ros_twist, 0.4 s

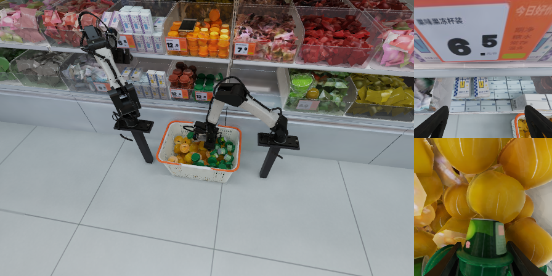R 72 -30 169, 10 3 -99, 99 -7 10, 58. L 192 442 686, 83 -2 -55, -2 -100 1, 94. Camera -677 -130 1198, 62 10 -78, 15 -99 -1

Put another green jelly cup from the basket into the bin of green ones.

right_twist: {linear: {x: 0.004, y: -0.023, z: 0.111}, angular: {x: -0.08, y: -0.11, z: -0.01}}
right_gripper: {position: 0.055}
left_twist: {linear: {x: 0.000, y: 0.000, z: 0.000}, angular: {x: 0.00, y: 0.00, z: 0.00}}
left_gripper: {position: 0.094}
